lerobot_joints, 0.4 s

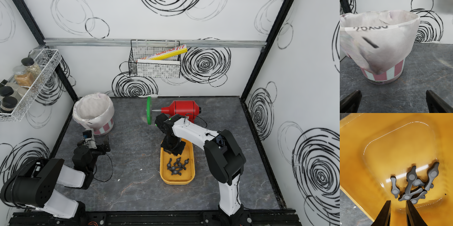R joints 37 110 84 -63 0 62, 283 -82 83, 0 0 -100, -41 -91 0, 23. L joints -5 89 10 66 -9 -3, 354 295 114, 97 7 -22, 8 -100 2, 91. Camera -133 -55 883, 64 -1 -76, -1 -100 1
{"right_j1.pos": 37.4, "right_j2.pos": 110.4, "right_j3.pos": 83.8, "right_j4.pos": -62.9, "right_j5.pos": -0.4, "right_j6.pos": 62.3, "right_grip.pos": 25, "left_j1.pos": -5.4, "left_j2.pos": 89.3, "left_j3.pos": 10.0, "left_j4.pos": 66.5, "left_j5.pos": -9.4, "left_j6.pos": -2.5, "left_grip.pos": 100}

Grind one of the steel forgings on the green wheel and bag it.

{"right_j1.pos": 35.0, "right_j2.pos": 110.9, "right_j3.pos": 82.9, "right_j4.pos": -66.7, "right_j5.pos": -5.1, "right_j6.pos": 68.3, "right_grip.pos": 25, "left_j1.pos": -5.4, "left_j2.pos": 89.3, "left_j3.pos": 10.0, "left_j4.pos": 66.5, "left_j5.pos": -9.4, "left_j6.pos": -2.5, "left_grip.pos": 100}
